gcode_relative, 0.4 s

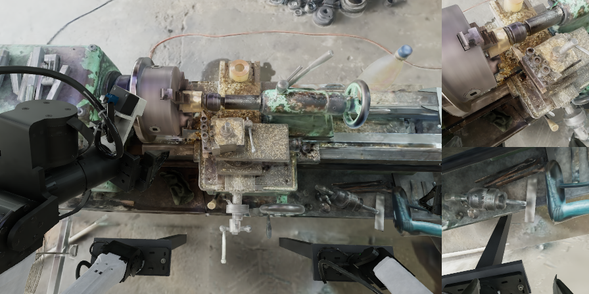R 153 -436 1090, 8 2 -100, -28 -96 -4, 56. L 236 198 1276, 53 -42 -74, -50 -86 12, 79. Camera 102 52 1722, 28 2 -96, 2 -100 -2

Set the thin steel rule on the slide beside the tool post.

T1 G91 G1 X-17.0 Y-11.6 Z-50.8 A0.3 B3.0 C-1.9 S50.1
T2 G91 G1 X-10.2 Y-18.2 Z13.6 A-2.8 B-4.2 C-8.6 S71.2
